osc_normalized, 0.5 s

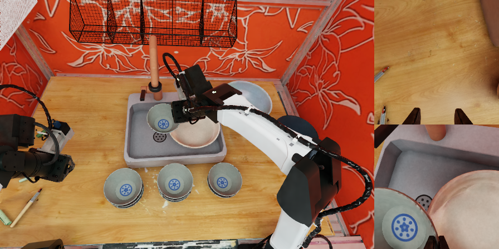R 411 -22 168, 45 33 -83, 33 -92 -19, 5. L 239 306 145, 37 -10 -92, -25 -97 0, 34. Camera 0 0 717, 56 -7 -83, -3 -100 7

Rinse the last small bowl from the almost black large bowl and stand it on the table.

[-0.063, 0.008, 0.075, -0.051, -0.536, -0.001, 1.00, 0.000, 0.000, 0.000, 0.000, 0.000, 0.000, 0.27]
